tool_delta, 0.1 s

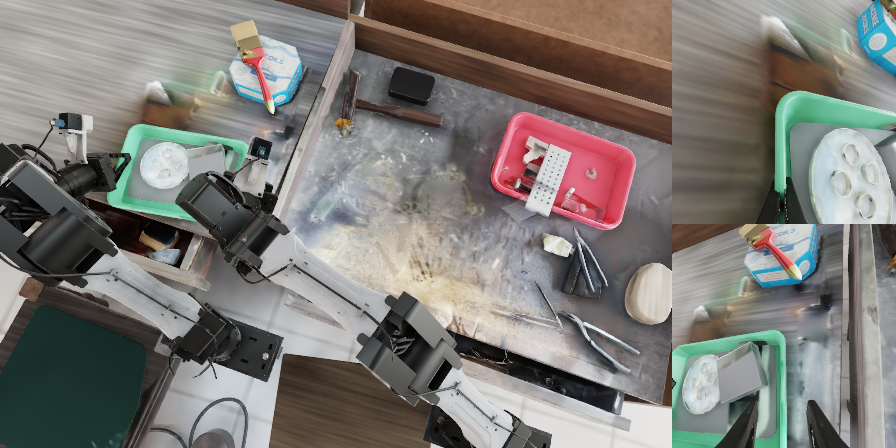R -161 788 316, -11 64 76, 92 36 -17, 37. L -422 872 393, 43 61 66, 89 -43 -18, 4. Camera 892, 0 96 28, 100 0 0

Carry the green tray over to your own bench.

R490494517499503502499 L493511504496498502496
